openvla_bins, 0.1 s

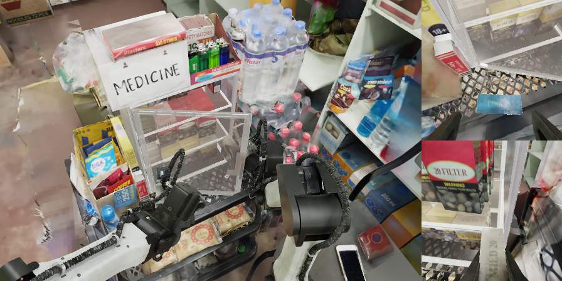R 62 16 954, -52 -47 71, 84 -42 34, 23. L -111 164 827, -12 -12 99, 99 -10 11, 80. Camera 855, 1 -64 -77

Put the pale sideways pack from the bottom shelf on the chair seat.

128 129 130 122 129 124 52 128 128 128 128 128 128 217
